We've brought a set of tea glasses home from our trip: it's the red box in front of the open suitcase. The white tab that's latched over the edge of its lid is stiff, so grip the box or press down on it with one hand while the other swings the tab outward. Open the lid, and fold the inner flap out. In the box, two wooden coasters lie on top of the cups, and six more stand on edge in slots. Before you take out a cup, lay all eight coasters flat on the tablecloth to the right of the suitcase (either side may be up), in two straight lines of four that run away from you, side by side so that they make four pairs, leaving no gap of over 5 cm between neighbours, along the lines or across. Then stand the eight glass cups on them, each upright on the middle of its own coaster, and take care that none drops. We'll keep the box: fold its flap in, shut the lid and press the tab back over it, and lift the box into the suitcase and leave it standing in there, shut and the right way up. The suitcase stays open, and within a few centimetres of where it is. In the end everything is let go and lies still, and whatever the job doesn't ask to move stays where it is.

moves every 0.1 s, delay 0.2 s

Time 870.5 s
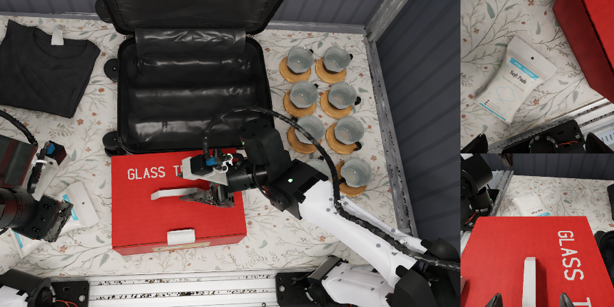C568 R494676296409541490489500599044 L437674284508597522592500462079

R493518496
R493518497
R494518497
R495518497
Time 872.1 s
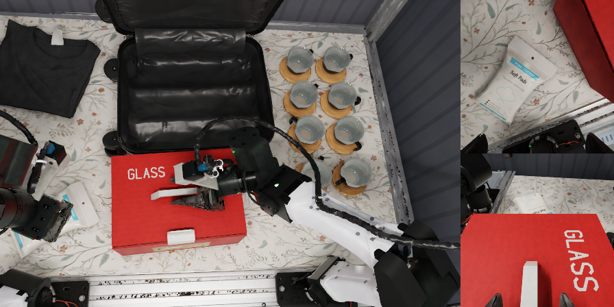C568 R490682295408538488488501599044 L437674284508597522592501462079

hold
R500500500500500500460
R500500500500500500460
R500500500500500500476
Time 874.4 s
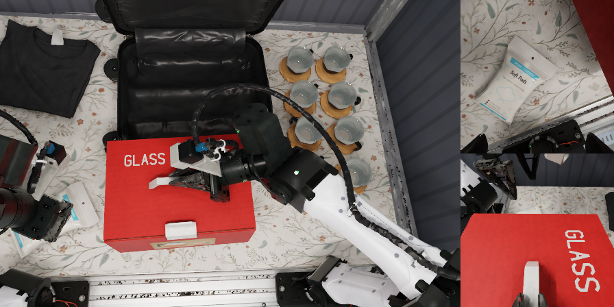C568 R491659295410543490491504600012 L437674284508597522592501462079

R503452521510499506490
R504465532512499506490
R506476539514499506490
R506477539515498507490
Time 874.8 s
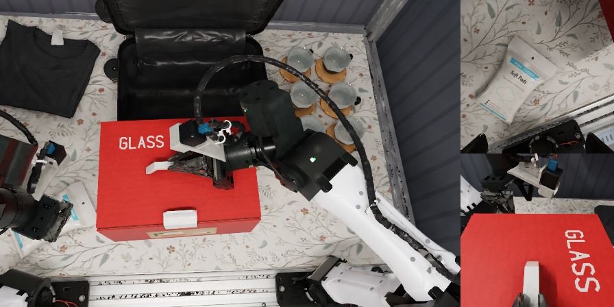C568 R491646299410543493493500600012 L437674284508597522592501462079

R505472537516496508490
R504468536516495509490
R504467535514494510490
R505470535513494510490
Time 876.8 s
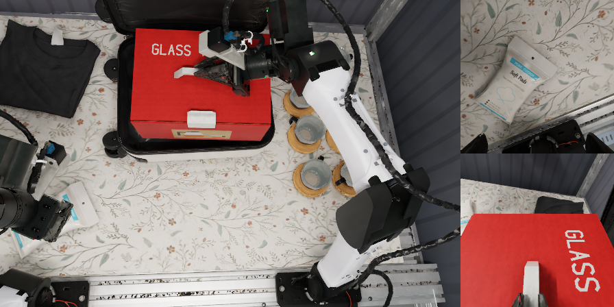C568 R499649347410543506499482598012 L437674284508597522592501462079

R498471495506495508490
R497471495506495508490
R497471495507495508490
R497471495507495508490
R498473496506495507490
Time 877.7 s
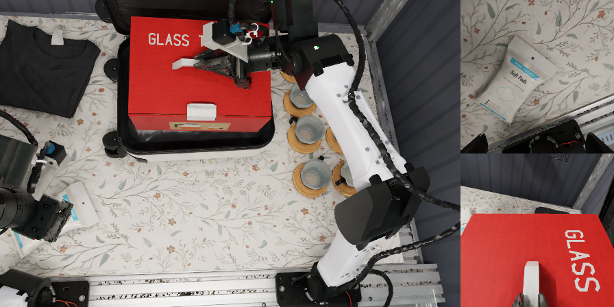C568 R499643347407537505496477597012 L437674284508597522592501462079

hold
hold
hold
R500514504
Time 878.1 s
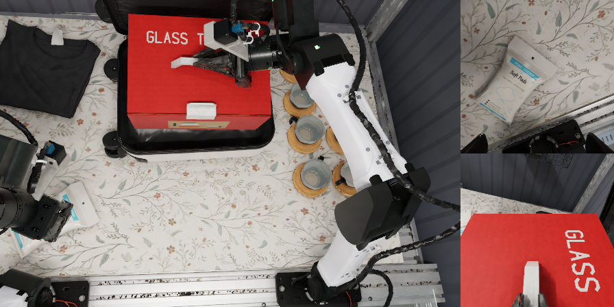C568 R499642347406535504495476597012 L437674284508597522592501462079

R500527509
R500540514498501499490
R500546518497501499490
R498548523493501499490
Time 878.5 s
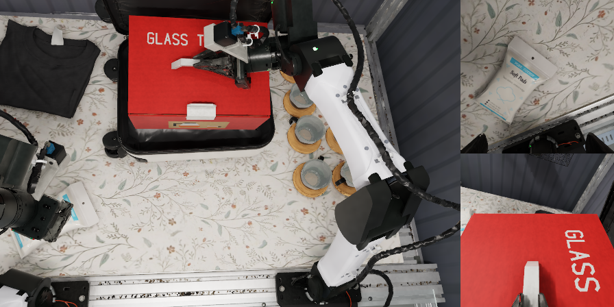C568 R499645348406535504495476597012 L437674284508597522592501462079

R496551526490500498490
R496543520490500498490
R496537515488500498490
R497527511489499499490
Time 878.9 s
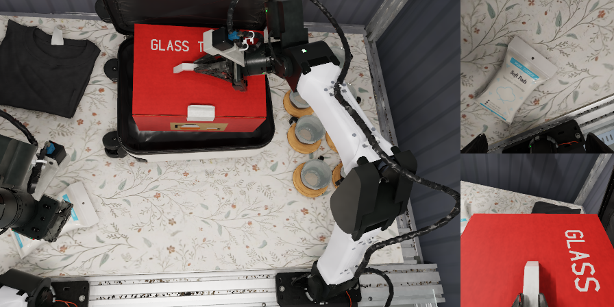C568 R499657353407537503496481598012 L437674284508597522592501462079

R497522510489499500490
R498525508488499499490
R499528504487500499490
R499527502488500499490
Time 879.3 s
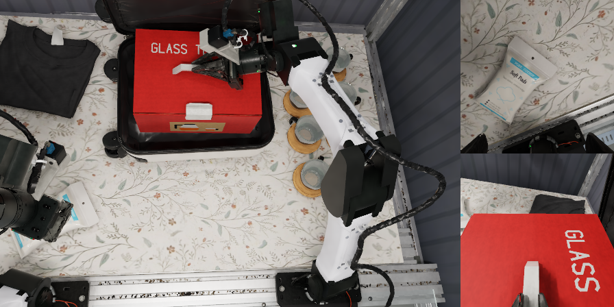C568 R498663358407537501496486599012 L437674284508597522592501462079

R499522500489500499490
R499520500490499499490
R499522500489499499490
R499523500489500499490
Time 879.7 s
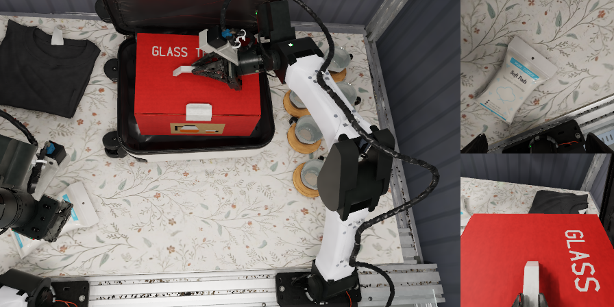C568 R498667359408538500496490599012 L437674284508597522592501462079

R499523500489500499490
R499521499489500499490
R499520499490500499490
R499518499490500499490
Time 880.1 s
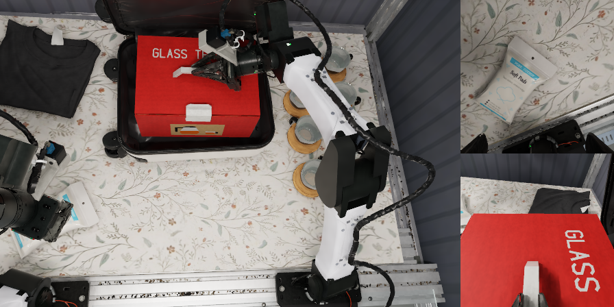C568 R498669360408538499496493600012 L437674284508597522592501462079

R499515498491500499490
R499514498491500500490
R499514498491500500490
R499513498492500500490
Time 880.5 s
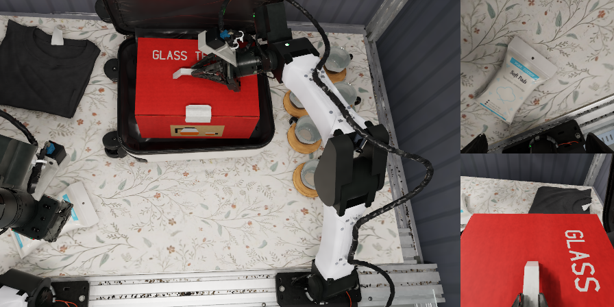C568 R498671360408539498496494600012 L437674284508597522592501462079

R500509498494500499490
R500507497496499499490
R500507497496499499490
R500507497497500499490
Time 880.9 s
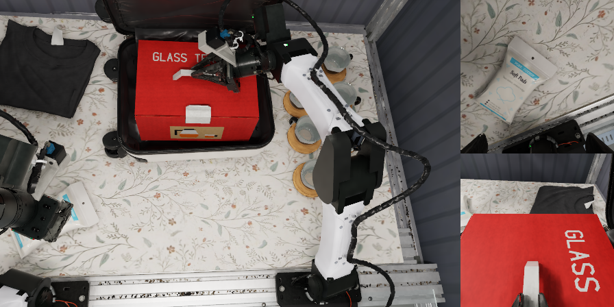C568 R498672360408538497496498600012 L437674284508597522592501462079

R500506497
R501506497
R501506497
R501506498
R501506497
R501506498
R501505498
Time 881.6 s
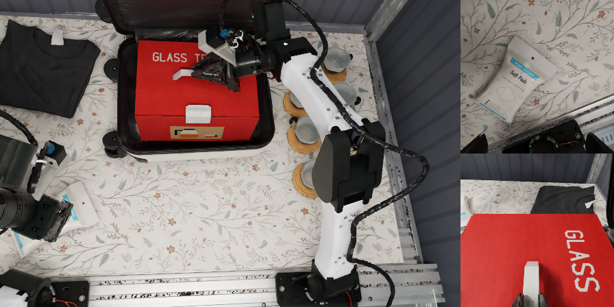C568 R498672360408538496495499600012 L437674284508597522592501462079

R502505499498501498490
R502505499498501498490
R502505499498501498490
R501505499498501498490
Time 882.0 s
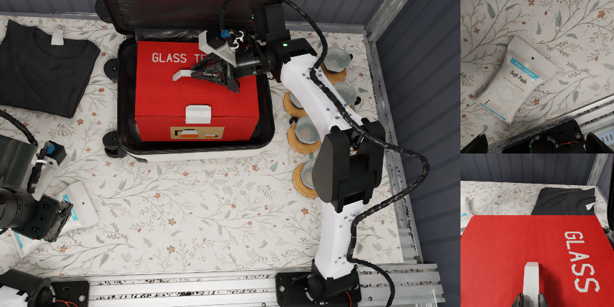C568 R498673360407537496495499600012 L437674284508597522592501462079

R501505499498501498490
R502505499498501498490
R502505500498501498490
R502504499498501498490
R501504499498501498490
R501504499498501498490
R501504499498501498490
R501504500498501498490
R501504500
R501504500
R501504500498501498534
R501503500499501498534
R500501503501500499526
R497491510509499502500
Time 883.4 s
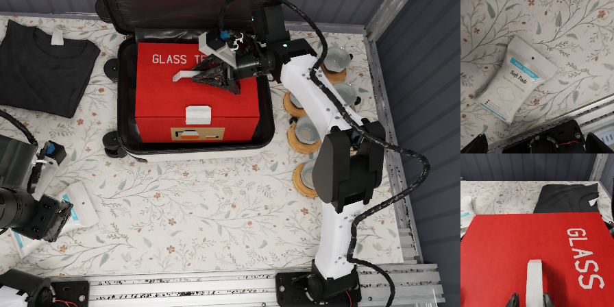C568 R498675358408539494496506600031 L437674284508597522592501462079

R497491510509499502500
R497492510509499503500
R497492508509499503500
R497492507508499503500
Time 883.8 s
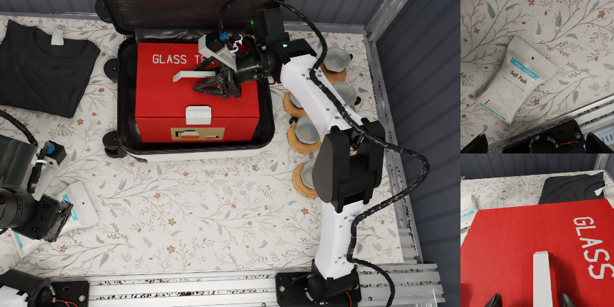C568 R499676358409541493497509600045 L437674284508597522592501462079

R497492504506499503500
R500480501504499502500
R502468497502499502500
R509463486504499502500
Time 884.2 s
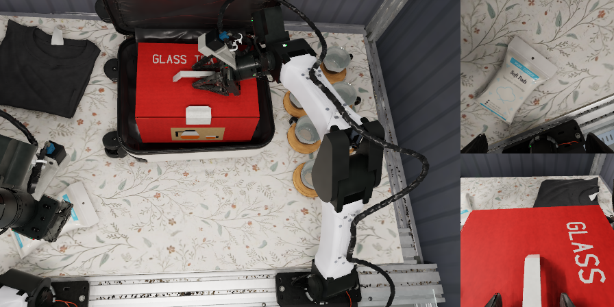C568 R498675360408540496497503600045 L437674284508597522592501462079

R515468474505499502500
R521471463506499501500
R524465460509499502500
R523464463511499503500
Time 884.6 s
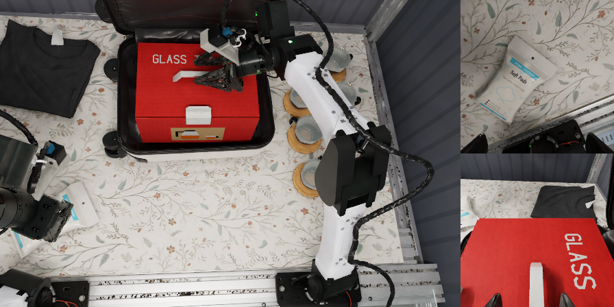C568 R500669357408540497496499600045 L437674284508597522592501462079

R520470467509499503500
R516477472507499502500
R510485480505499502500
R508487481503498502500
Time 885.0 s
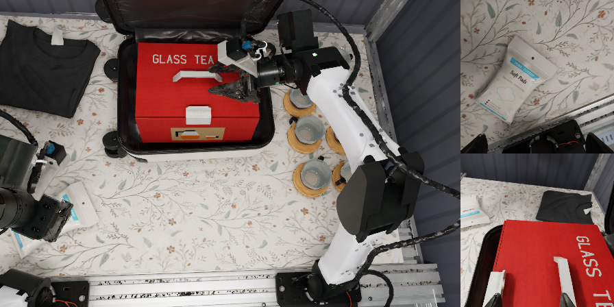C568 R507660348408539501496489599045 L437674284508597522592501462079

R508487481503498502500
R509486481503499502500
R509485480502499502500
R507485480501499503500
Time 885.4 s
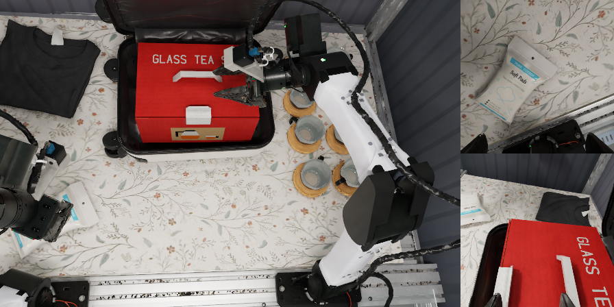C568 R509659346408539502496484599045 L437674284508597522592501462079

R507487481501499502500
R507489481
R506489482501498502500
R505490484
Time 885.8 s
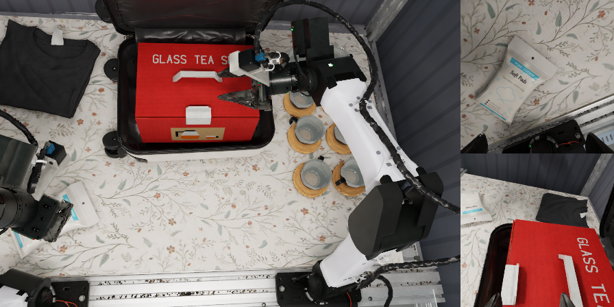C568 R511657343408538504496481598045 L437674284508597522592501462079

R503492485499498502500
R502493486498499503500
R502493486498499503500
R502492487498499503500
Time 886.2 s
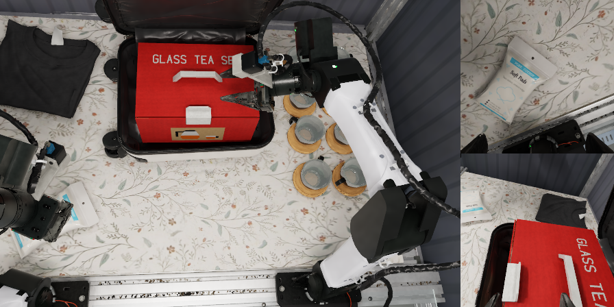C568 R512656342408539504496479598045 L437674284508597522592501462079

R502489489499499503500
R501490490
R501495493
R500500496
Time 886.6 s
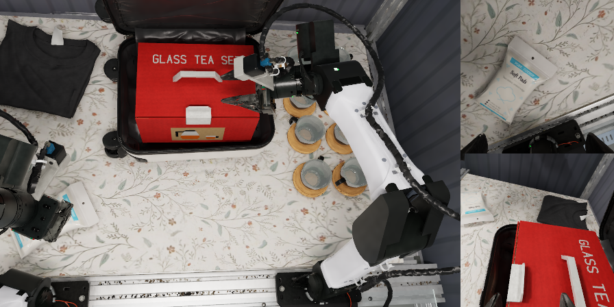C568 R513654340407537504495479598045 L437674284508597522592501462079

R500503499
R500504500
R500503500
R500503501
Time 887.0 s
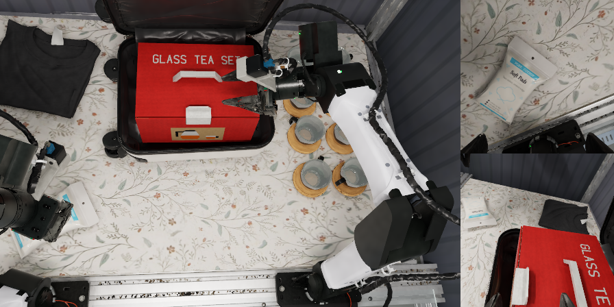C568 R513653339407536503495479598045 L437674284508597522592501462079

R500502501
R500502501
R500502501
R500502501
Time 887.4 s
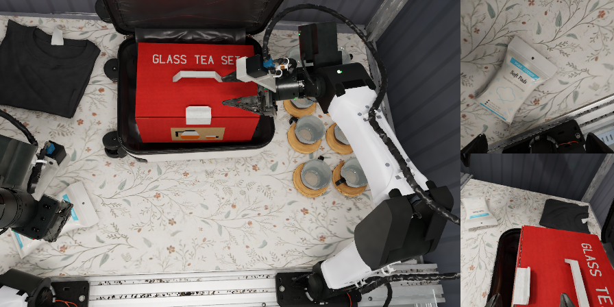C568 R513653339407536503495480598045 L437674284508597522592501462079

hold
hold
hold
hold
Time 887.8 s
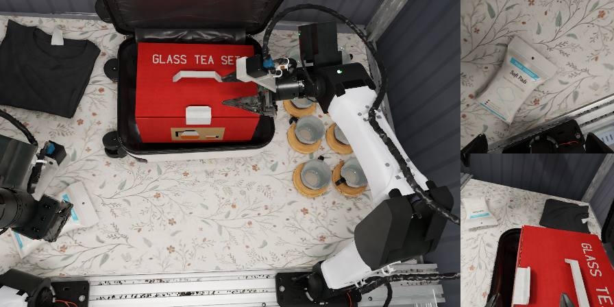C568 R513653339407536503495480598045 L437674284508597522592501462079

hold
hold
hold
hold
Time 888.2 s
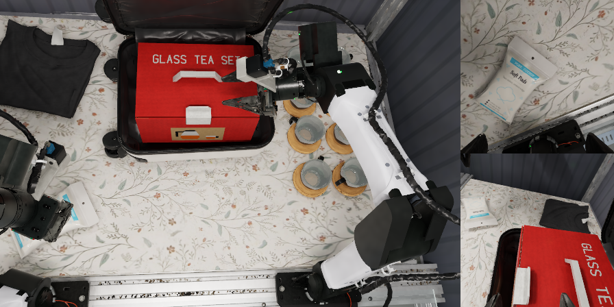C568 R513653339407536503495480598045 L437674284508597522592501462079

done
